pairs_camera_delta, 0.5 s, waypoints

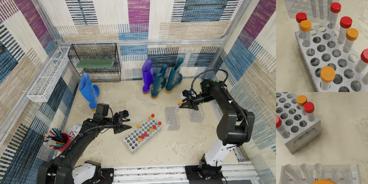R 265 84 813, -78 38 49, 1 -79 62, 15. L -53 185 768, 83 15 53, 25 75 -61, 42. Camera 887, -1 -63 -78

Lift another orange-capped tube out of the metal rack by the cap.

R: position x=+4 y=+19 z=+15 rotation rx=-0.8 ry=-1.7 rz=+1.8 grip=-5 | L: position x=-1 y=+13 z=+8 rotation rx=-0.1 ry=+1.1 rz=+0.1 grip=+1
